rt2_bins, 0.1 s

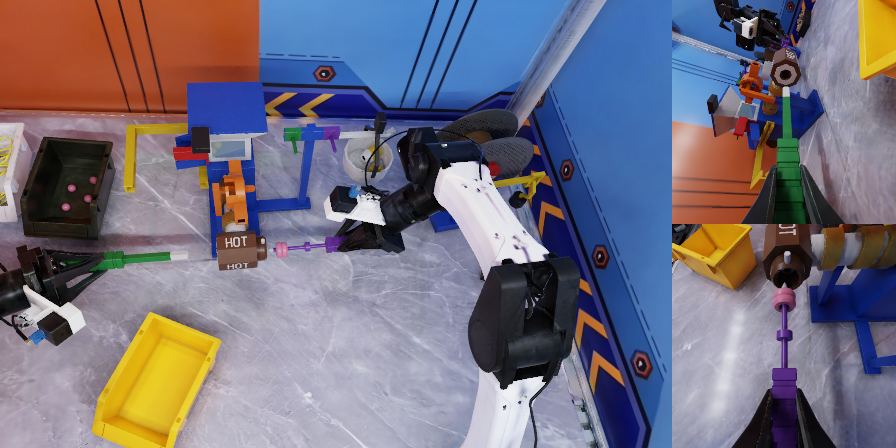R 391 -146 128, -8 68 -72, 100 7 -4, 20. L 359 234 123, 42 -90 -14, -36 -3 -93, 20. Camera 6 2 847, 50 -16 -85, -9 -99 14

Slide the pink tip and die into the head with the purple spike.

0 128 130 128 128 128 128 238 128 128 128 128 128 128 235
